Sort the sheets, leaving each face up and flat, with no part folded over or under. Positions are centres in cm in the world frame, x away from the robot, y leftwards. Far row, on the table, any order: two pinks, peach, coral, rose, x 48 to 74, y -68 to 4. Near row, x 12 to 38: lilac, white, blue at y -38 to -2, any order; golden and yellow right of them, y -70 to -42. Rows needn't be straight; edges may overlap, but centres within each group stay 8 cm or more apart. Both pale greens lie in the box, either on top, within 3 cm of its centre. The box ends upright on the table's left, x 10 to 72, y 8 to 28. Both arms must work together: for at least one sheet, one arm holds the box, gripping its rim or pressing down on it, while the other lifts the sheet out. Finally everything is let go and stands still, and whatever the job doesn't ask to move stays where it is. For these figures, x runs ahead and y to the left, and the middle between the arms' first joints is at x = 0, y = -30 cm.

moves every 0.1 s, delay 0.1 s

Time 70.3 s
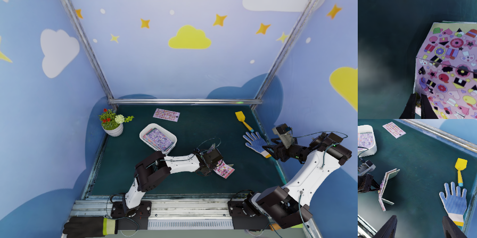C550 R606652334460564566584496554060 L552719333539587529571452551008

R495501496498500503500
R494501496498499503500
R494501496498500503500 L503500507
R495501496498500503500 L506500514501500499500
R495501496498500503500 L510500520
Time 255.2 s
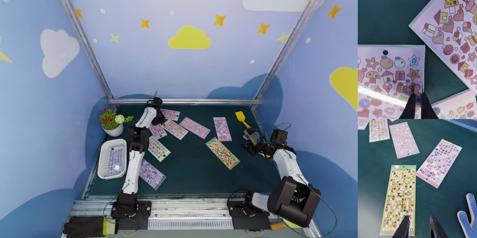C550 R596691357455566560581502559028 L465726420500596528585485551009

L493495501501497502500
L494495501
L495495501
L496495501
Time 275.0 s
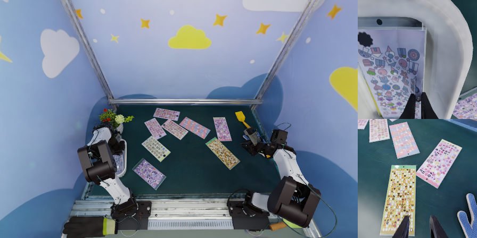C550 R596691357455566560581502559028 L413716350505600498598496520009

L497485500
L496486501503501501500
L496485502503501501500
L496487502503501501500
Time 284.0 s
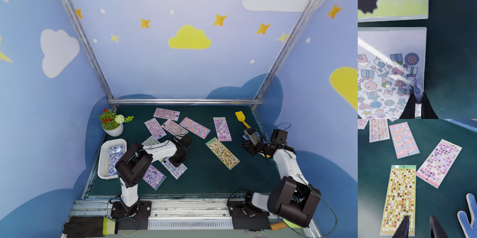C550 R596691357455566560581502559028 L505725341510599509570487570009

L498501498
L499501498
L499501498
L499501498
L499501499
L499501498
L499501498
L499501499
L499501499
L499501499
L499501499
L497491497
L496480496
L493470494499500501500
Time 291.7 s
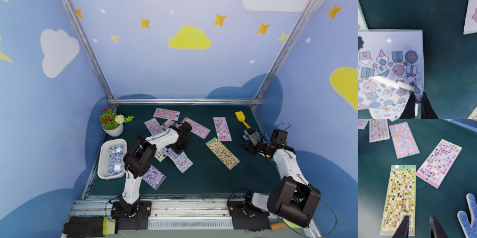C550 R596691357455566560581502559028 L509721359512599509572485568009

L527512517504497498500
L521505513503498499500
L514500510503498499500
L510500507503498498500
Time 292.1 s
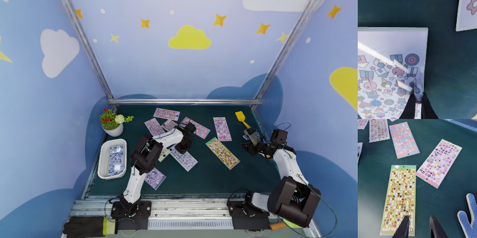C550 R596691357455566560581502559028 L514725362512599510571484569009

L508500505502498499500
L508500505502499499500
L507500504
L507500504
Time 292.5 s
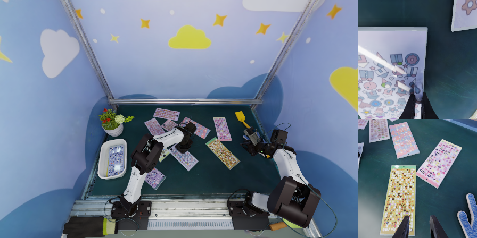C550 R596691357455566560581502559028 L515725363513599511570484569009

L505500503
L504500502
L503500502
L502500501
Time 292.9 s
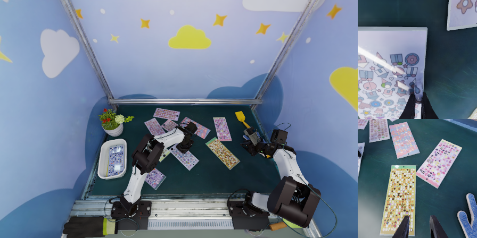C550 R596691357455566560581502559028 L516725363513599512570483569009

hold
hold
hold
hold
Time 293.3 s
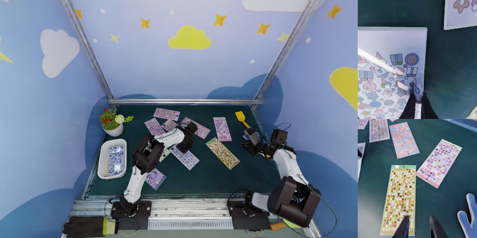C550 R596691357455566560581502559028 L516725363513598512570482569009

hold
L499499499500500500514
hold
L498499498
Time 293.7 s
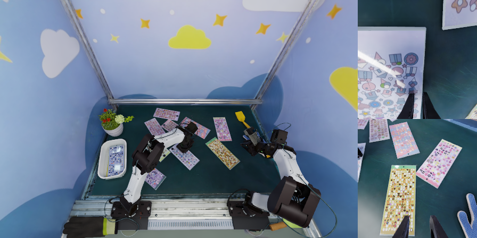C550 R596691357455566560581502559028 L517725364514598513570481569017

L497499497499500501495
L497498497499500501504
L497498497499500501505
L495486496499500501505
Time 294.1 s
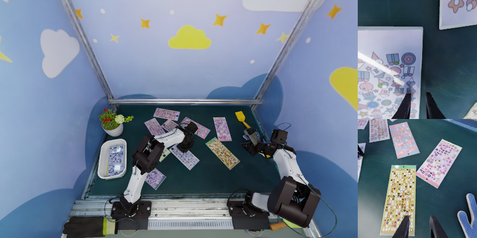C550 R596691357455566560581502559028 L517725364514598513570481569025

L493474494
L474468490499503501500
L457462488500506500500
L438461485500510500500
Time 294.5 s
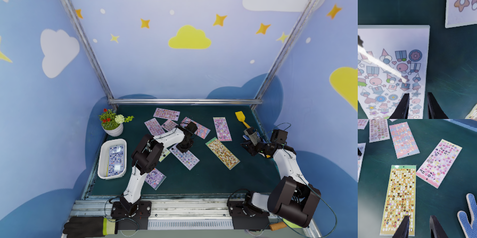C550 R596691357455566560581502559028 L514723362513599511571483568025

L426465485500512501500
L425473482499514502500
L427477478499517502500
L429478477498518502496
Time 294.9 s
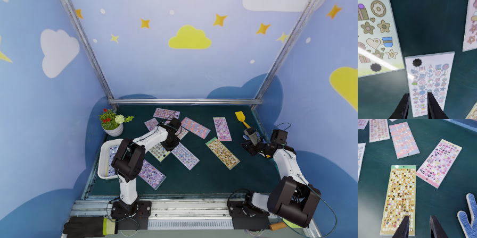C550 R596691357455566560581502559028 L492713359513599511575483564025

L429477477498519502500
L428479478499520502500
L428482476498520502500
L428487476498521502500
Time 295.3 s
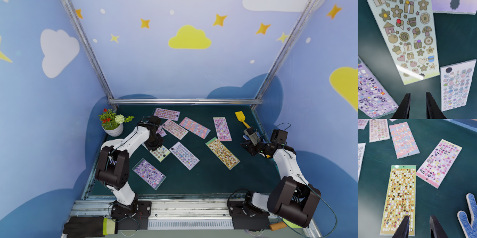C550 R596691357455566560581502559028 L468707356513599509582485555022

L429489478497522502500
L430493479497523501500
L431494480498523501500
L431492483499523501500
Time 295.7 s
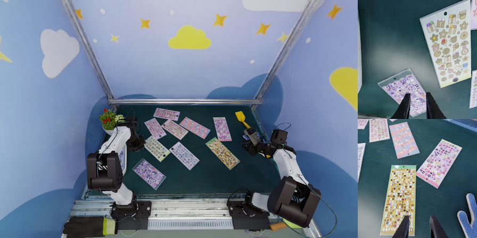C550 R596691357455566560581502559028 L443705352511599505589488544022

L432491486500523501500
L443498490500522501495
L454506491499520501495
L472517491498516501500
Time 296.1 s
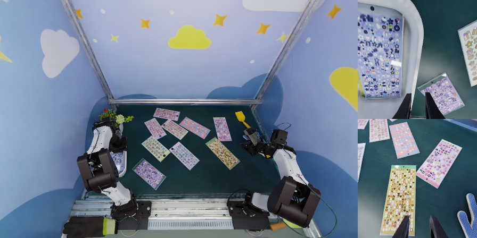C550 R596691357455566560581502559028 L419705348511599503595488530017

L484523494499512501500
L491528497501508501500
L493533496500505501500
L494524497
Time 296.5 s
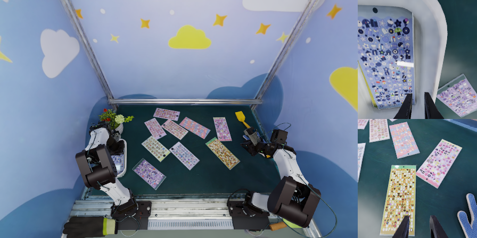C550 R596691357455566560581502559028 L416712347512599501597488522017

L493512500
L494502500
L496500499
L497500497
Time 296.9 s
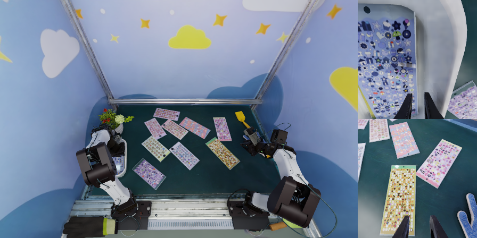C550 R596691357455566560581502559028 L415717348511599501597489520017

L497500496
L498500496
L499499496
L500499498
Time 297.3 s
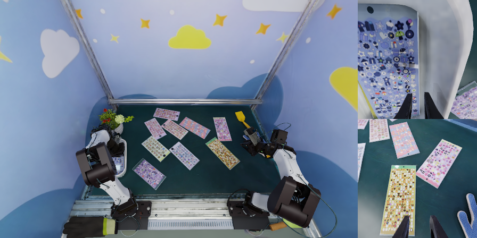C550 R596691357455566560581502559028 L414717347511599501597489520017

L500498499
L500498499
L500498499
L500498499
L500498500
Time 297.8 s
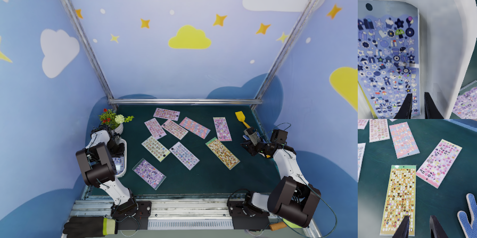C550 R596691357455566560581502559028 L414718347511599500597489520017

L500498501
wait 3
L499505503500498501500
L499511506500497503500
L498514507500496503500
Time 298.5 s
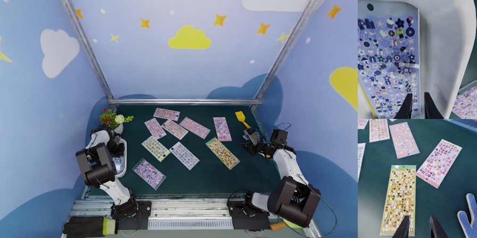C550 R596691357455566560581502559028 L414717347510599501597490520017

L498516507499496503500
L499516506499497502500
L501517504
L501515501
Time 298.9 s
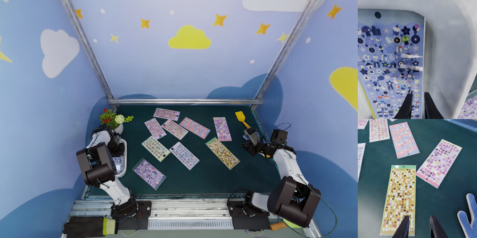C550 R596691357455566560581502559028 L413719348507600503597493522017

L502512501
L502510502
L502510501
L502510501
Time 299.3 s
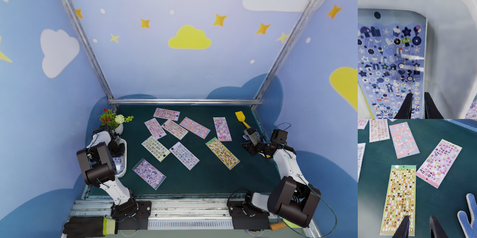C550 R596691357455566560581502559028 L413720349506600503597493522017

L502510501497499499500
L502508500
L501504500
hold
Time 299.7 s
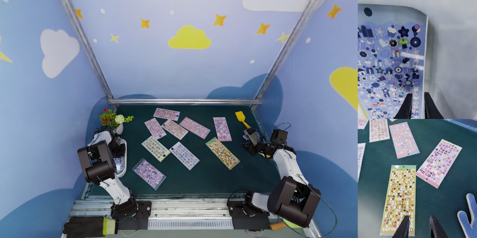C550 R596691357455566560581502559028 L413722348507600500597493523017

hold
hold
L500499501501500500494
L500499501501500500494
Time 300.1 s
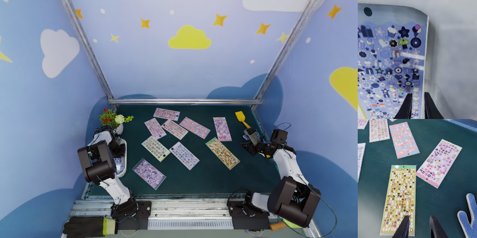C550 R596691357455566560581502559028 L413723348507600500597493524016

L500499501501500500492
L500499500500500500493
L500499500500500500495
L500499500500500500495
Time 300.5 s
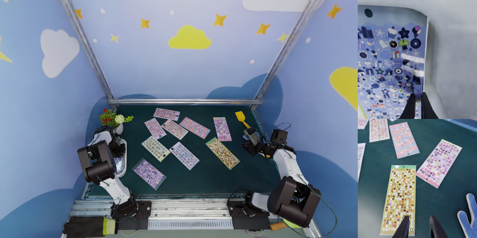C550 R596691357455566560581502559028 L413723349507600501597493524009

L500499500500500500495
L500499500500500500504
hold
hold
hold
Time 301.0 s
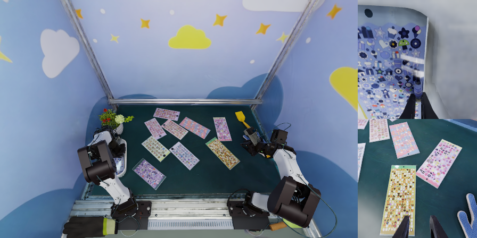C550 R596691357455566560581502559028 L413723349507600501597493524009

hold
L500495500
L500491500
L499485500
L497480500
L495475500
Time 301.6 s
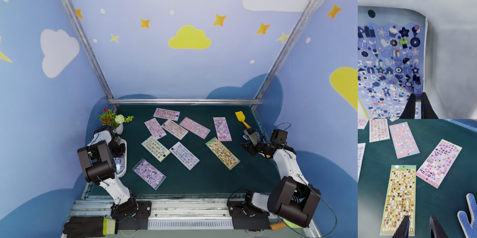C550 R596691357455566560581502559028 L413721349508600500597493524009

L493471499
L494477499
L495484499
L497491498
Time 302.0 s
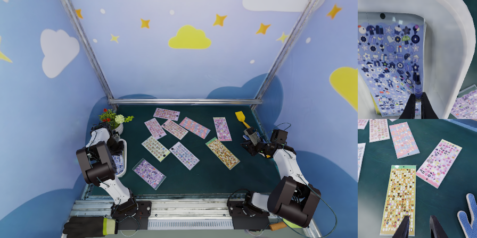C550 R596691357455566560581502559028 L412715349508600500597493524009

L497493498
L497493499
L497493500
L497494500
